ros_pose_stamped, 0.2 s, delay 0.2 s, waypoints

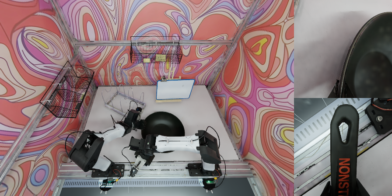R 41 93 78, -17 22 -96, 57 82 9, 31. L 296 76 71, 45 -55 -70, -35 -83 43, 7. Camera -122 58 884, 63 0 -78, -1 -100 0
right_pose: {position: {x: 0.0406, y: 0.0926, z: 0.0779}, orientation: {x: -0.291, y: -0.946, z: -0.080, w: 0.114}}
right_gripper: {position: 0.0312}
left_pose: {position: {x: 0.2963, y: 0.0763, z: 0.0709}, orientation: {x: 0.917, y: -0.109, z: 0.276, w: 0.267}}
left_gripper: {position: 0.0072}

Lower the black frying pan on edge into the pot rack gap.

right_pose: {position: {x: 0.0443, y: 0.0908, z: 0.0847}, orientation: {x: -0.285, y: -0.950, z: -0.094, w: 0.089}}
right_gripper: {position: 0.0000}
left_pose: {position: {x: 0.3014, y: 0.0902, z: 0.1061}, orientation: {x: 0.914, y: -0.142, z: 0.310, w: 0.218}}
left_gripper: {position: 0.0000}
